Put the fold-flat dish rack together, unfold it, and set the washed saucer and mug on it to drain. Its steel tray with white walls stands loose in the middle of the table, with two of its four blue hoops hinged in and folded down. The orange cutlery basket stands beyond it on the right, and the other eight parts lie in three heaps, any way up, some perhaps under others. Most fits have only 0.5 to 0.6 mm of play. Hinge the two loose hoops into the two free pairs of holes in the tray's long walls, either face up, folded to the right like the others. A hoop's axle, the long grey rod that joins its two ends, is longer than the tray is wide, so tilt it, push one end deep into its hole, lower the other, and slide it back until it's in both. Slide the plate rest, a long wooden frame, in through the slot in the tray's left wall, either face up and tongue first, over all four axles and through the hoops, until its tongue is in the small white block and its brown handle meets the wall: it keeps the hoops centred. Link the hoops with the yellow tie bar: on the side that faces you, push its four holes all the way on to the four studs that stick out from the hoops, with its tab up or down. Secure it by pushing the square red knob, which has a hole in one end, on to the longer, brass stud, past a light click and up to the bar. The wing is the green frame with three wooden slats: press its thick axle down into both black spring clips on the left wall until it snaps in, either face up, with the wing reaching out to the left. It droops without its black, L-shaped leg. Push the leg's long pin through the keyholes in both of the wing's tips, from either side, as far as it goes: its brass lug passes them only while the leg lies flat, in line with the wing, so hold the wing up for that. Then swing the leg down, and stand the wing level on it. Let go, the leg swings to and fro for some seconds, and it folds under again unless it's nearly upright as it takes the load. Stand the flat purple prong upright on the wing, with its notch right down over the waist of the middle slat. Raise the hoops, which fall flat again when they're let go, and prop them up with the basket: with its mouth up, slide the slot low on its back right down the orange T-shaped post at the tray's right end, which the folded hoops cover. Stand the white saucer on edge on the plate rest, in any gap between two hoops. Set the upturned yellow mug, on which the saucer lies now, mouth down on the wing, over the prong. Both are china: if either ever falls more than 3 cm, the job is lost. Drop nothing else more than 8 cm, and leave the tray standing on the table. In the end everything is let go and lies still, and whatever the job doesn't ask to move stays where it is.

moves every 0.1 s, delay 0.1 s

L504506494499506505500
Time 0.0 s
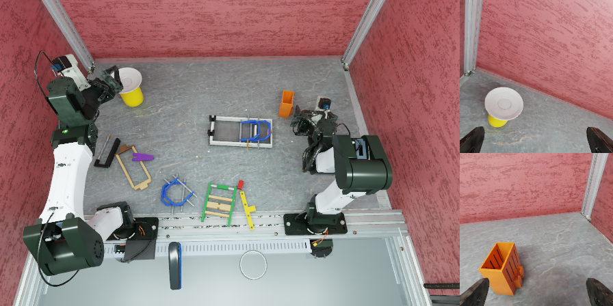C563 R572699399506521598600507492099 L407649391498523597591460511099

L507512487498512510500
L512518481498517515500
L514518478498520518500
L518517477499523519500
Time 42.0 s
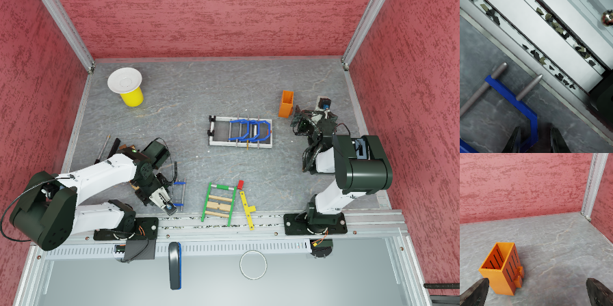C563 R572699399506521598600506492099 L444728320518597485426504433027

hold
hold
hold
L502501500
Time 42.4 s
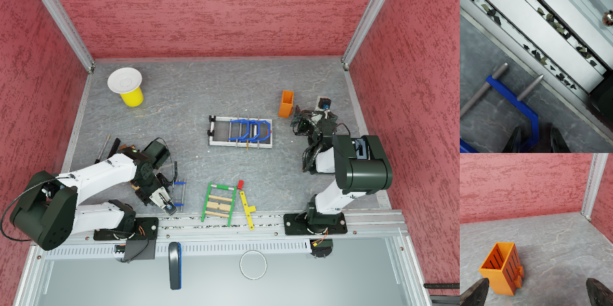C563 R572699399506521598600506492099 L444728320519597485426504433027

L502503502501501499500
L501505501
L500506499500501500500
L500504498
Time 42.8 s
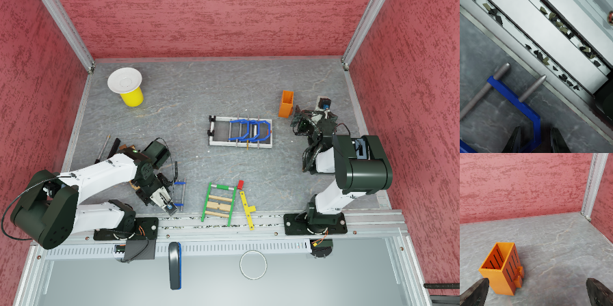C563 R572699399506521598600506492099 L444729320519597486426505433027

L500502499
L500502499500501500472
L500502499500501500472
L501502500500501500489
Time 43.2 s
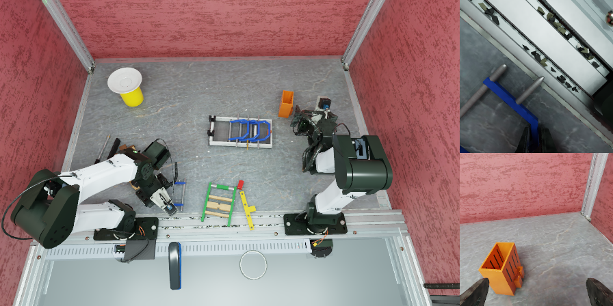C563 R572699399506521598600506492099 L445729320519597485426505433006

L500502499500501501495
L499502500500501501495
L499501500500500501495
L496493495498500502495
L492484490495501504495
L495470495498500502495
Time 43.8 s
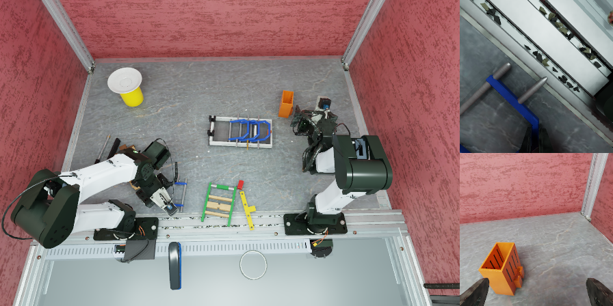C563 R572699399506521598600507492099 L444729319518597483426502433006

L501458504502500499495
L503466506504500498495
L499480500
L495493494498501502495
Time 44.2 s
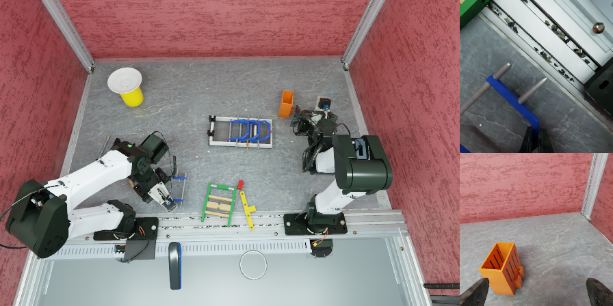C563 R572699399506521598600507492099 L445720321521597487426507433006

L496495495
L498495498
L499495499
L499495501
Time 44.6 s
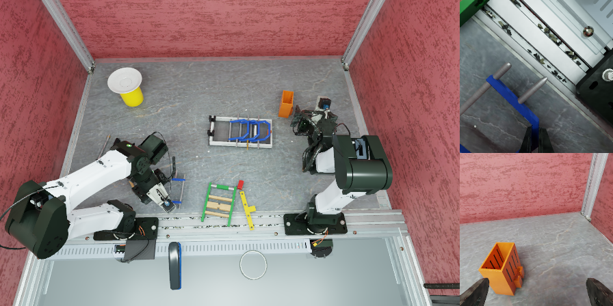C563 R572699399506521598600507492099 L444720319519597485426504433006

L500496502
L500497502
L500499502
hold
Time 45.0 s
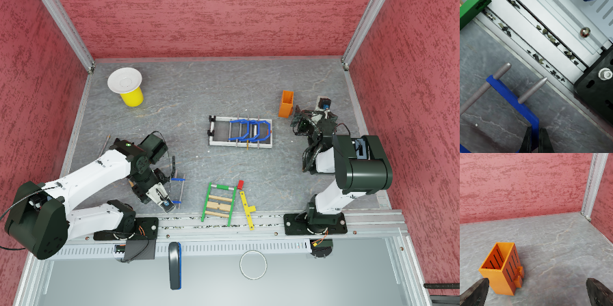C563 R572699399506521598600507492099 L444719319519597485425504434006

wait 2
L505496507499492501495
L510491514498484501495
L514488519497477502495
L516489519495473502495
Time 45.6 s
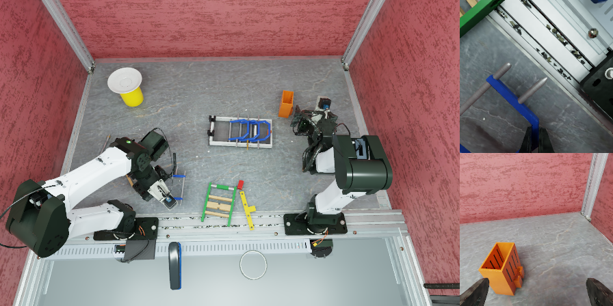C563 R572699399506521598600507492099 L446717322520597487430505429006

L516490517494471502495
L517490516493471502495
L518490516493470501495
L519490517493470500495
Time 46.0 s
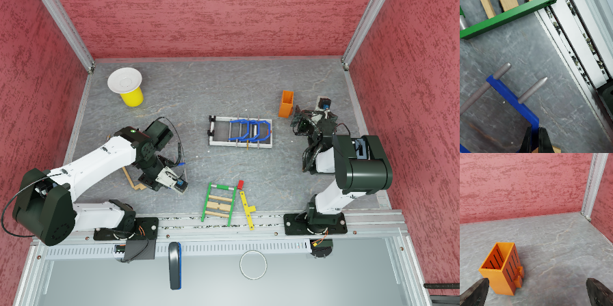C563 R572699399506521598600507492099 L451712330521597490452501412006

L519491516493470500495
L520491517492470499495
L521491518492470499495
L522491519493470498495
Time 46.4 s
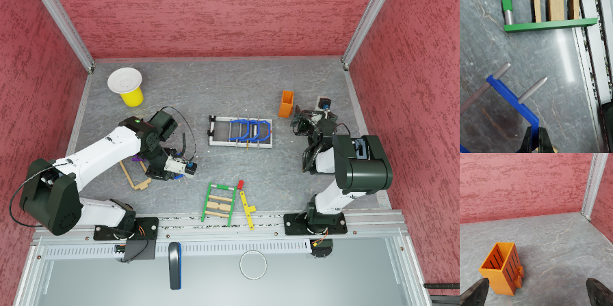C563 R572699399506521598600506492099 L456708337523597491478496403006

L522492519492470498495
L523492519492470498495
L523493520492471498495
L523493520492471498495
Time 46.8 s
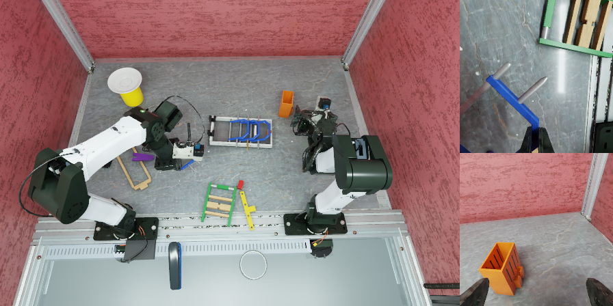C563 R572699399506521598600507492099 L460705344525596492505491401006

L523493520492471497495
L524494520492471497495
L524494520492471497495
L524494521491471497495
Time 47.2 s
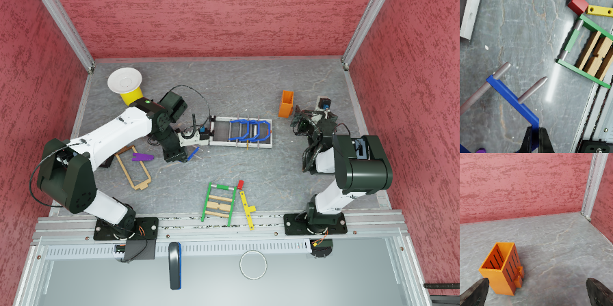C563 R572699399506521598600507492099 L465703350528596493531484406006

L524495521491471497495
L524495521491472497495
L523496521491472497495
L524496521491472497495
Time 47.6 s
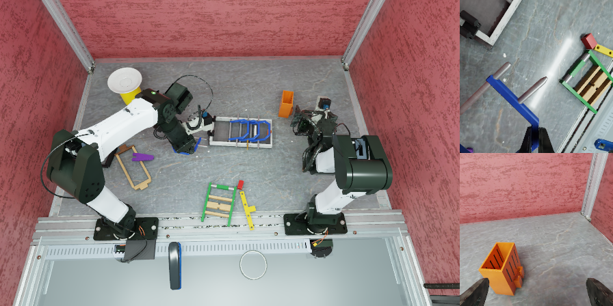C563 R572699399506521598600507492099 L470700357530595494554477419006

L524497521490472497495
L524497521490472497495
L524498521490472497495
L523498521490472497495
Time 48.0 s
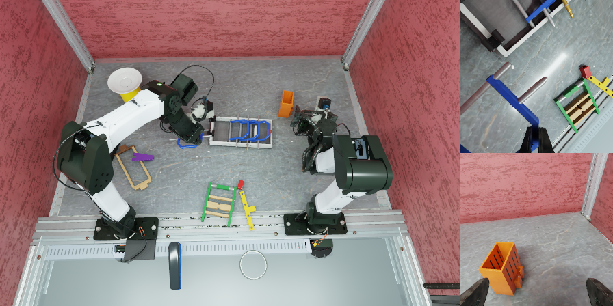C563 R572699399506521598600507492099 L474698362533594495571471436006

L523499521489472497495
L524499521489472496495
L523500520489472496495
L523501520489472496495
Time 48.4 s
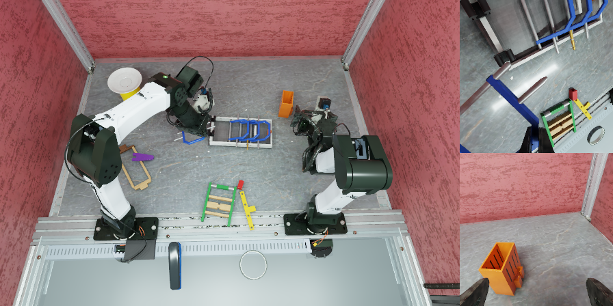C563 R572699399506521598600507492099 L480697369537593495585464462006

L524501521489473496495
L524501523489473496495
L524502523489473496495
L524502522489473496495
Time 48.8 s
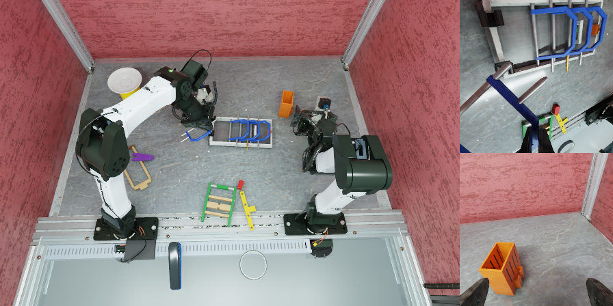C563 R572699399506521598600507492099 L485696376540592496591460489006

L524503521489473496495
L524503521488473496495
L524504521488474496495
L523504521488474496495
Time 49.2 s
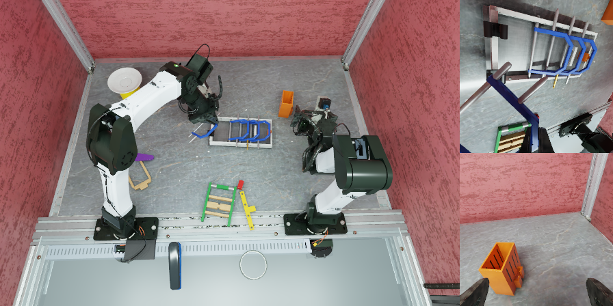C563 R572699399506521598600507492099 L489695382543590497589458516006

L523505520487474496495
L522505520487474495495
L523506520487474495495
L522507519486474495495
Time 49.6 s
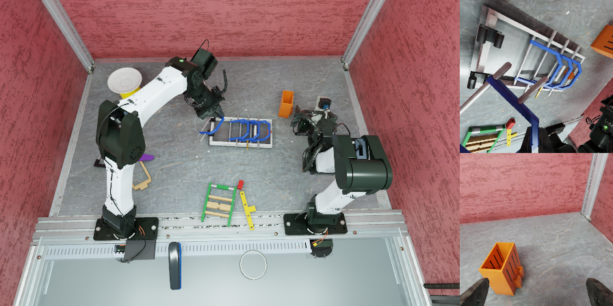C563 R572699399506521598600507492099 L494695387547588497581458541006

L523508520486474495495
L523508520486474495495
L519516520488476495495
L517524520489478495495
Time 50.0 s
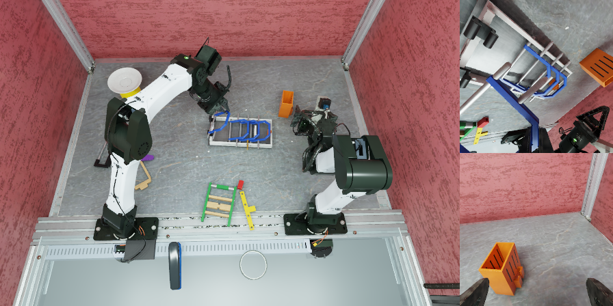C563 R572699399506521598600507492099 L498696392550587498569462562006

L512532515492484496495
L508536510495490498495
L505537506497494499495
L505530506499497499495
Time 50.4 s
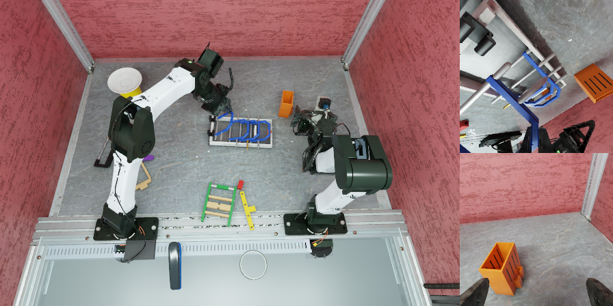C563 R572699399506521598600507493099 L499703394552585499558465573006

L505526508
L505523508
L504524506
L503525505
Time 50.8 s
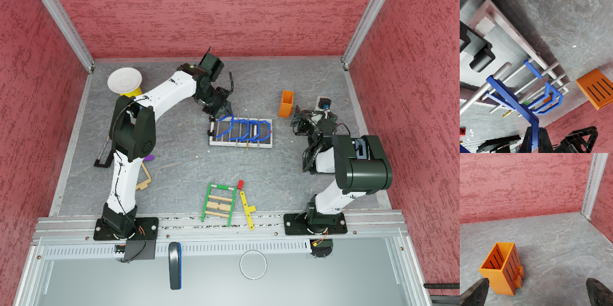C563 R572699399506521598600507493099 L500706395553585500558464573006

L503525504
L503524504498498500495
L503523504
L502520503
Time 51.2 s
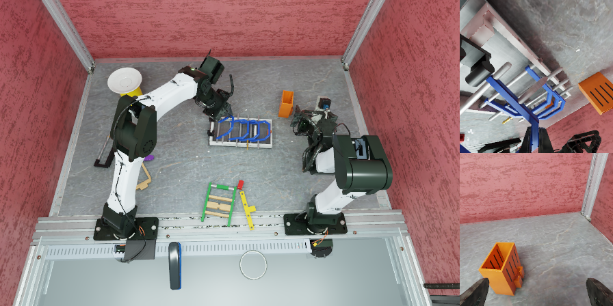C563 R572699399506521598600507493099 L500709396553585500558464573006

L502518503
L501516502
L502516502
L502516502
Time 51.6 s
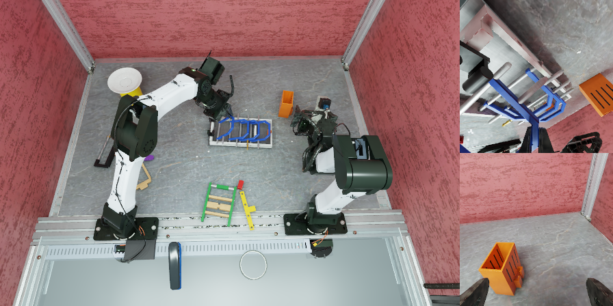C563 R572699399506521598600507493099 L500710396553585500558464573006

L501516502
L501514502
L501508501
L501502502
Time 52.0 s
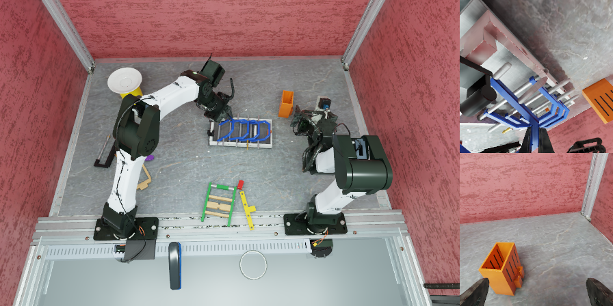C563 R572699399506521598600507493099 L500714396552585499557466575006

L501498501
L500498500
hold
hold
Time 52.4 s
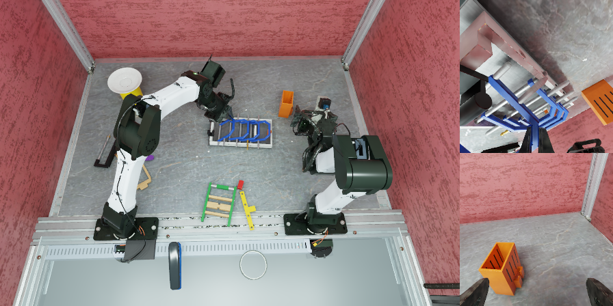C563 R572699399506521598600507493099 L501715396553585500556465575006

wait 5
L500498501
L500498503502500500495
L500497503
L500497504
L499497504
L499497504502499499495
L499497504
L499497504
L500497504
L500497504
L500497503
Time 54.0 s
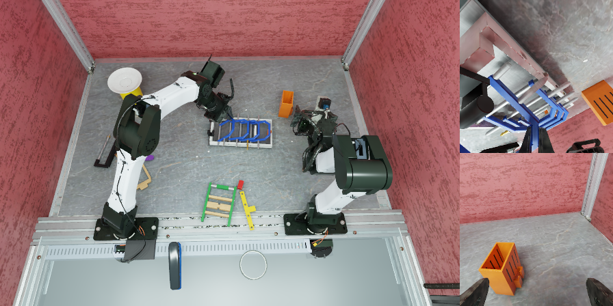C563 R572699399506521598600507493099 L501715397553585500556465575006

L499497503
L499497502
L500497502
L500497502
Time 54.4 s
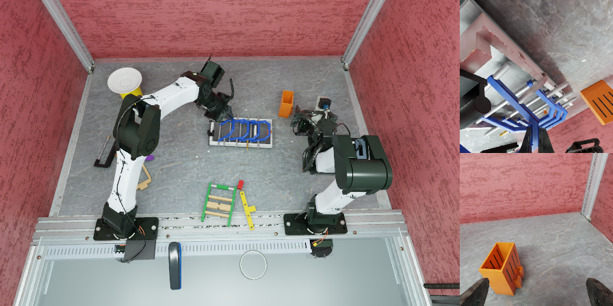C563 R572699399506521598600507493099 L501714397554584500556464575006

L500497501
L499498501
L499498500
L499498500
L500498500
